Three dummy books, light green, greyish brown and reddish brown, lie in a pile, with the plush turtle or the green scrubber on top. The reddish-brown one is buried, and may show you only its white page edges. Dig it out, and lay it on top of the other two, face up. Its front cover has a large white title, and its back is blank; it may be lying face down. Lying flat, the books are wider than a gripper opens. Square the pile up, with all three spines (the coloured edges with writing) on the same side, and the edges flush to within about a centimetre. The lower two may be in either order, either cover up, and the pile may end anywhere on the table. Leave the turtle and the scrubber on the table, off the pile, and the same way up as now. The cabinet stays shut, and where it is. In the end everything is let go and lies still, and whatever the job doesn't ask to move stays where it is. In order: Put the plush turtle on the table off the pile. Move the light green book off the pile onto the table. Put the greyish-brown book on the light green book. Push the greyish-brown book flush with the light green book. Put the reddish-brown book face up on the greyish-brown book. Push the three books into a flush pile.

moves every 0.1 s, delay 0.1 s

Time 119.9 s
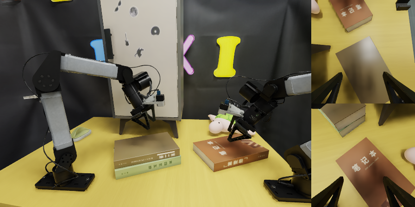C514 R578579387446580527545500589090 L498566397547587486475498403089

R533508496500493501500 L549503509502497498500
R520505497501492502500 L536502507502497499500
R518505498501491502500 L536503507502497499500
R522507497500492502500 L541504508503497498500
R529508499500493502500 L549508508503498498500
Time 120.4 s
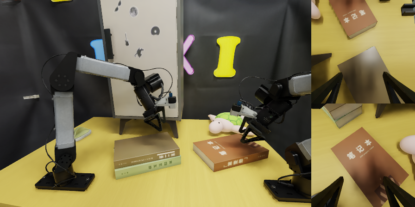C514 R590581386447581526545500589090 L510569399548587487476498403089

R519504501502492502500 L536507506502498499500
R518502503504491502500 L536508506502497499500
R521501504504493502500 L540509508502497498500
R527502506504494502500 L547513507503498498500
R518499506504494502500 L535512505502498499500
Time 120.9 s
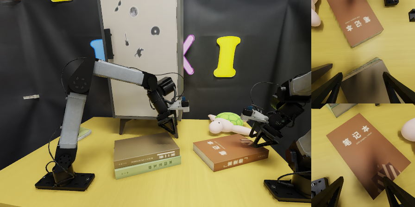C514 R602587386446581524543502590090 L525577399547587486476498403089

R517500506504494502500 L533514505502498499500
R518501506504495502500 L536513507502497497500
R519503506503496502500 L538515507503498497500
R516502505502496502500 L533517505502498499500
R510499505502496502500 L524509504
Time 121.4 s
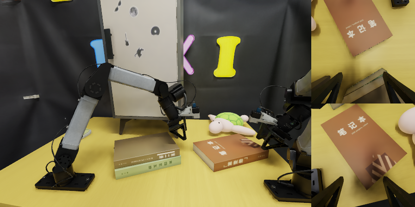C514 R609589386445580524540500591090 L534585400546588486476497403089

R509499505502497501500 L523505504502498498500
R509499504501497501500 L523503504503498497500
R510500504 L523505504503499497500
R509500503 L520507503
R508500503 L519506503
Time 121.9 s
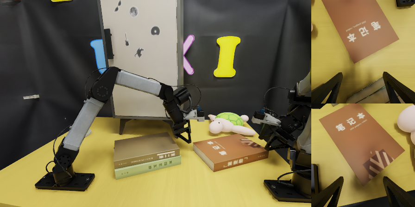C514 R612590387445580524539499592090 L538588401547587487477498403089

R508500503 L519504503502498498500
R508500503 L519503503502498498500
R508500502 L519504503502498498500
R507500502 L518504503502499498500
R505499502 L515502502503499498500
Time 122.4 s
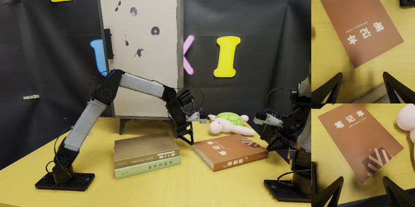C514 R614591387445580524538498592090 L541590401547587487477498403089

R504499502 L513500502503499498500
R503498502 L513498502503499498500
R503498502 L512499502502499498500
R503498502 L512499502502499498500
R503499502 L508500501
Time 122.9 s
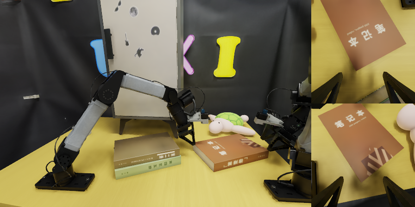C514 R614590387444580524538499593090 L543590402548587488477499403089

L505501501
L503500501
hold
hold
hold
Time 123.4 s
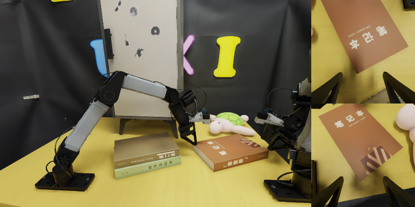C514 R615590387444579523538500593090 L544590402548587489478500402089

hold
R499512497 L499511499
R498521495 L498520499
R496523493 L493524497
R494523491 L488532495498500505500
R495521494 L489531495498500505500
R494520494 L490530495498500505500
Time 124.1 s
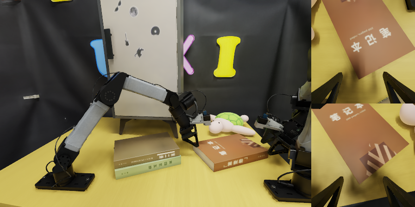C514 R615597387445580524538498593090 L546594403552585491478503402089

R494517494 L490528495498500505500
R494515494 L490525495498500504500
R493514495 L490523495498500504500
R493511495 L490520495498500505500
R493510496498500502493 L491519495498500505493
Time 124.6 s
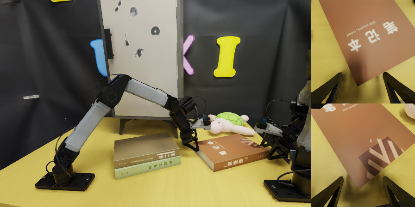C514 R615602388445580524538498593088 L547599403552585491478502402088

R494509498498501502493 L493517496499500504493
R493507499498501502492 L495514497499500504491
R493505499498501502495 L496511497499500503495
R492504498 L496508498
R492503498 L496504499
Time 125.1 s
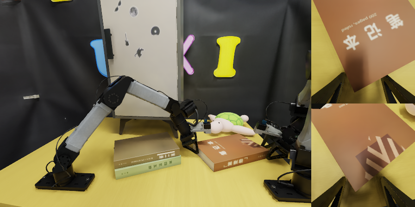C514 R616603388445580525539498592079 L546602402550586490478501402078

R492503497 L497502499
R493503497 L497502499
R493503497 L497502499
R493503498 L497502499
R493503497 L497502499
R495502498 L497502499
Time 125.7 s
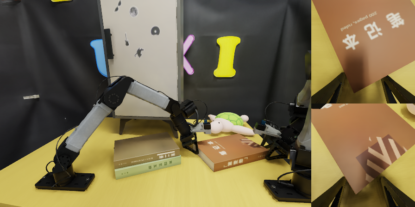C514 R615603388444580523538500592079 L546602402550586490478501402078

R497501499 L498502499
L498502499
L498502499
L498502499
L498501499
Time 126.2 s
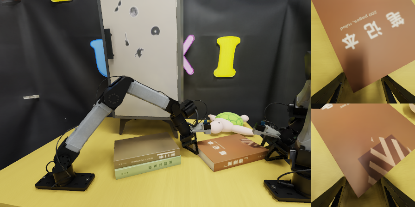C514 R614604388444580523539500592079 L546602402549586490478501402078

L498502499
L498501499
L498502499
L498501499
hold
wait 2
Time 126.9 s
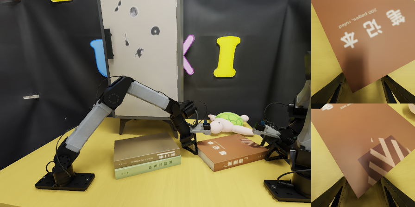C514 R614603388444579524539500592079 L545603402549587490478501402078

R498499501500500501493 L503498498500500500493
R495499502500500501493 L505497497500501499493
R493498503501500502486 L509494495500501498486
R491497503501500503486 L513492494499502497486
R491495502501501504486 L515488493499502495486
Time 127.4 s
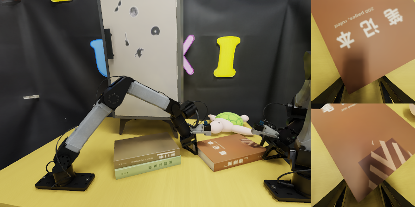C514 R612604388443578523538500593061 L545603400548587489478500402060

R490494501502501506486 L519484491498504492486
R488491500503500509487 L523479488498506489487
R484489499504500512492 L527474485497507487492
R482486499504499513494 L530468483496508485495
R480483500505499515500 L532462482496508483495
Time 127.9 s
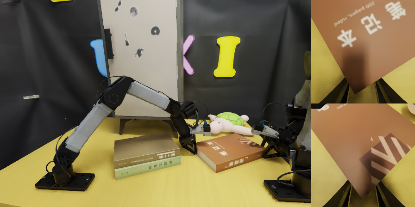C514 R614604389444579524539500592049 L544604400546588489478499403049

R479475502506500515500 L532453482496508483495
R479468504507500515500 L532444483497508482506
R480453506508500514506 L532429484498507482500
R480458507508500513500 L533430485498507482500
R483469510510500511500 L536432488499507480500
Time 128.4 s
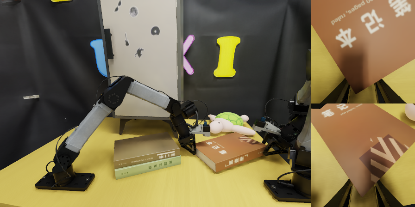C514 R612597387441577523539503592047 L542602399543589485477495403046

R485480510508500511500 L538434489500507479500
R484482508507500511500 L537436488500507478500
R485482508507500511500 L538437488500507478500
R485483507507500511500 L537438488500507478500
R485483508507500511500 L537438488500507478500
R485483508507500511500 L537438488500507478500
R485483508507500511500 L537438488500507478500
R485483507507500511500 L537438488500507478500
R485483508507500511500 L537438488500507478500
R485483508507500511500 L537438488500507478500
R485483507507500511500 L537438488500507478500
R500500500500500500500 L500500500500500500500
hold
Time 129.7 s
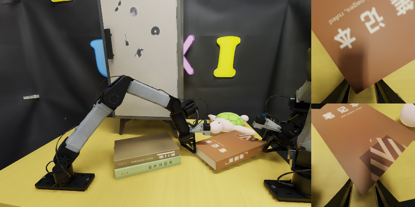C514 R612596388441577524539502592046 L542602399542590486477495403046

L503497500
L504496499
R498499499500500501514 L505495499
L504495500
R499499499500500500492 L504495499
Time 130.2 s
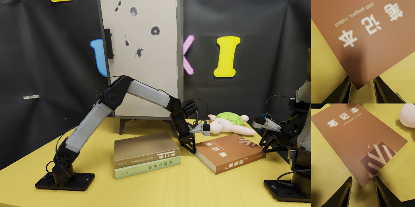C514 R612596388441577524539502592054 L542602399542590486477495403045

R500499499500500500486 L504496499
R500499499500500500493 L504496499
L504496500
L503496499
L503496500
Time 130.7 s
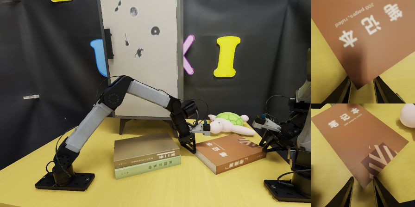C514 R612596387440577524539502592045 L542602399542590486477496403045

R501504501500498499519 L503497499500499497518
R501508502500497498519 L504497498501497496518
R501512502500496498518 L500499497501496497518
R501514502500495498509 L497498496501495498509
R501514500499495498500 L497493500502495498500
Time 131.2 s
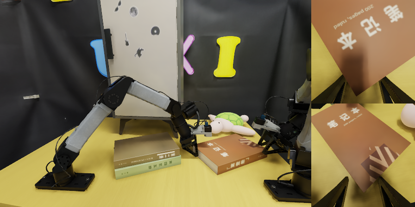C514 R611598388440576523537502593071 L545604397546588487478497402071

R502512500500495497500 L497490503503495498500
R502512500500495496507 L497490505503494498507
R502513500499495496507 L496492505504494498507
R503513500499496496500 L496493504504494498500
R503511499499497497500 L495493504503495499500
